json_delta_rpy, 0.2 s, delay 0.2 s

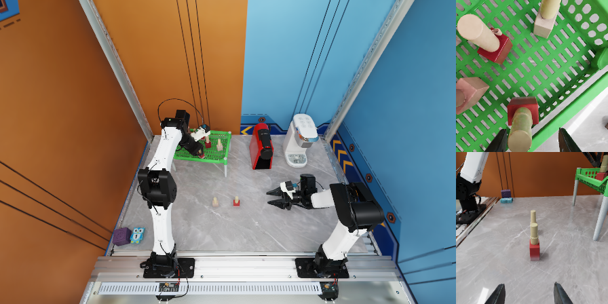R 264 -121 97, 1 100 -8, 100 -1 -3, 43. L 472 215 185, 25 -33 -91, -74 -67 4, 45. Camera -124 66 892, 64 0 -77, 0 -100 -1

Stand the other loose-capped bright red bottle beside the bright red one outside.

{"right": {"grip": 0.44}, "left": {"position": {"x": -0.1, "y": -1.5, "z": -6.3}, "rotation": {"roll": 0.2, "pitch": 0.4, "yaw": -0.1}, "grip": 0.48}}
